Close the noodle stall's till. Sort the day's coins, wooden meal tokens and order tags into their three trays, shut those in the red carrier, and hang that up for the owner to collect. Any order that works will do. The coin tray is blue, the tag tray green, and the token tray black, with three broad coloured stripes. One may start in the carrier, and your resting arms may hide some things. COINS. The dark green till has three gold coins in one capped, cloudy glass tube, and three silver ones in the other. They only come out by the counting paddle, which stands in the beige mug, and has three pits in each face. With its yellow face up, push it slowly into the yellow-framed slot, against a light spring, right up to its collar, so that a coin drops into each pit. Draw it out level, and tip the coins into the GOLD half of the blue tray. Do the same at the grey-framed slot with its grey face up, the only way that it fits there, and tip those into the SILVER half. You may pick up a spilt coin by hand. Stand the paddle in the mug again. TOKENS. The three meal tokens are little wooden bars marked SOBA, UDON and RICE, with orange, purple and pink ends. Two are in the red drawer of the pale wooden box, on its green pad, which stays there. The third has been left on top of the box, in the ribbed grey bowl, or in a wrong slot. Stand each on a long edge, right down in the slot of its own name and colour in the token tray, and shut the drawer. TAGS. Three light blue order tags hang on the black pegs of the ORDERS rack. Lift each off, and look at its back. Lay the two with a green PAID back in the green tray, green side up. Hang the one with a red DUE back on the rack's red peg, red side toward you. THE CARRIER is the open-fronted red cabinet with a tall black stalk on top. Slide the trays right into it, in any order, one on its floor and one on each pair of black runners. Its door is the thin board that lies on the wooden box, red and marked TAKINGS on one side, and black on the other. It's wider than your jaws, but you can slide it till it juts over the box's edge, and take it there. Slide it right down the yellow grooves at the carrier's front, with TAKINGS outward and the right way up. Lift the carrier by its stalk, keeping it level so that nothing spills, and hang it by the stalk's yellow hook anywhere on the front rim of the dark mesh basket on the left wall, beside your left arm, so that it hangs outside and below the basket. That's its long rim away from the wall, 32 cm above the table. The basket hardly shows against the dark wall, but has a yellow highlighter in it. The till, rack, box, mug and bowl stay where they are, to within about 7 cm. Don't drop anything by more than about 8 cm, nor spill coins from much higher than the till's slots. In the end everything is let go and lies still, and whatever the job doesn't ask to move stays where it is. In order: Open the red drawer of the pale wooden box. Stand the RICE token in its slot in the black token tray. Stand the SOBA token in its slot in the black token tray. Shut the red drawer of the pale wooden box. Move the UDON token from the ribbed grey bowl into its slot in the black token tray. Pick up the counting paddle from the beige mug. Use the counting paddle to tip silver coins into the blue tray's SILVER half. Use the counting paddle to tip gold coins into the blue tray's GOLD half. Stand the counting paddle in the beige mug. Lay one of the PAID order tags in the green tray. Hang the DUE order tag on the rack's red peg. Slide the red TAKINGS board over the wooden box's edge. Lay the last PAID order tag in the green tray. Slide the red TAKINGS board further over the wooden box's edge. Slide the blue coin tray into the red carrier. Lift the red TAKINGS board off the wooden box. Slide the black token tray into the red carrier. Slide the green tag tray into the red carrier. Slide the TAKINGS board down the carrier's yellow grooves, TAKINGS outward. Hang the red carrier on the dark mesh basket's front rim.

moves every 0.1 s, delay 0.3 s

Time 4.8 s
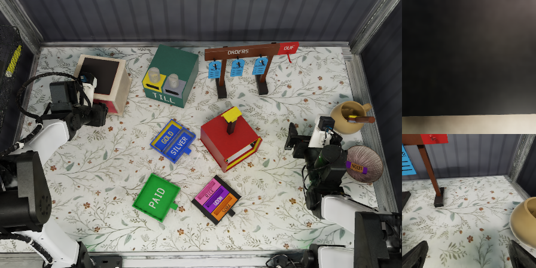C567 R581704347506529595600502493092 L420719366509579560599501485048

L499501499500499499495
L499501499500499499495
L496500492500499499505
L493499484500498499500
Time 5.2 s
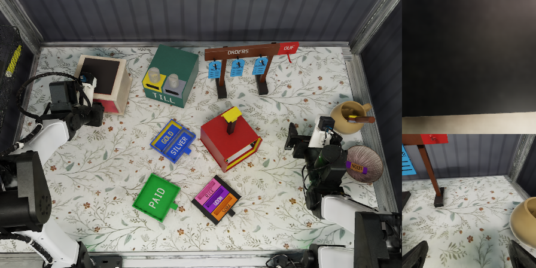C567 R581704347506529595600502493092 L420719367508579560599501486031

L493500472
L492500461
L491501456
L491501456
L491501458
L491501461
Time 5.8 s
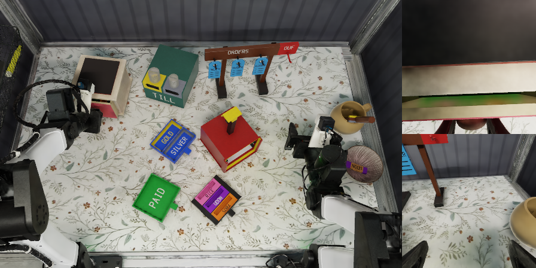C567 R581704347506529595600502493092 L419719360508579561599501485031

L492501468
L493501474
L494502477
L494502478
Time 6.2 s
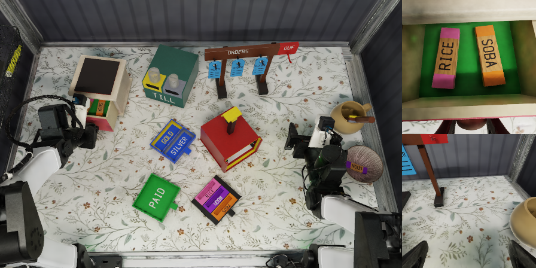C567 R581704347506529595600502493092 L418719349509579561599501485031

L495503478498498499500
L495504479497498499500
L496503483497498499500
L497503486497498499500
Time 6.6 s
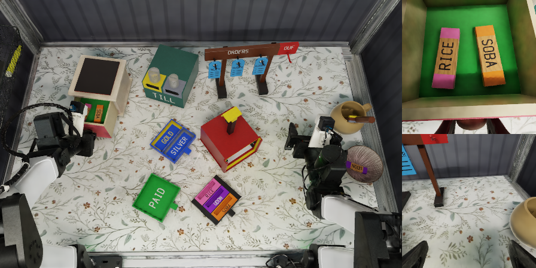C567 R581704347506529595600502493092 L417719344509578561599501485031

L498503487497497499516
L498503488497497499516
L498503488497498499511
L498503489
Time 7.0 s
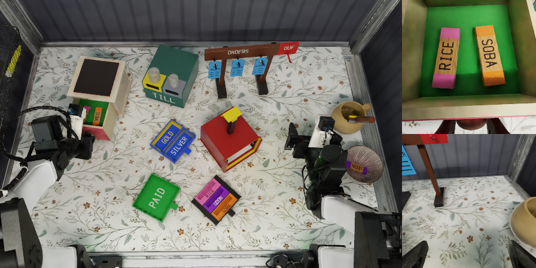C567 R581704347506529595600502493092 L416719342509578561599500485034

L499502491
L500501495
L499491499500500501500
L498480503502500501500
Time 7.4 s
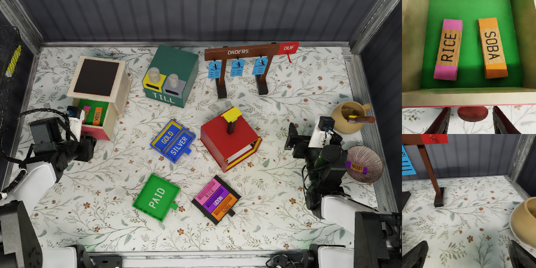C567 R581704347506529595600502493092 L416719340509579560599499486047

L499463503499500502500
L500448505496501504500
L501448512488500504483
L503460513479499504483
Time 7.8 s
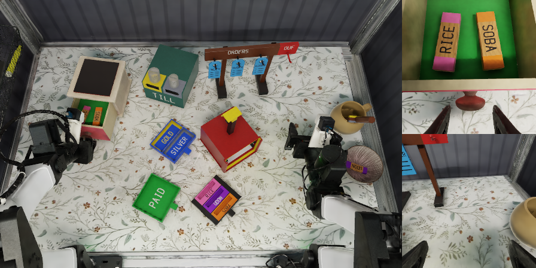C567 R581704347506529595600502493092 L416718338509580559599499487047

L506485514475500503491
L506508509474499502500
L505518503477499502500
L504514502483499502500
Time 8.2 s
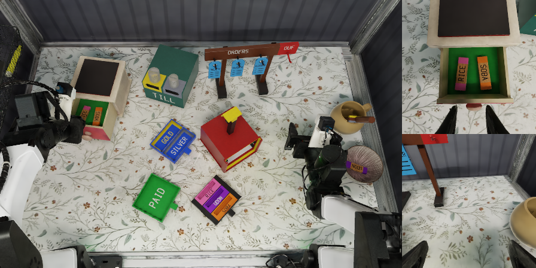C567 R581704347506529595600502493092 L415698346506583556599502487031

L503506506488500502500
L502502508492500502500
L502503509494501502500
L503505509494501501500
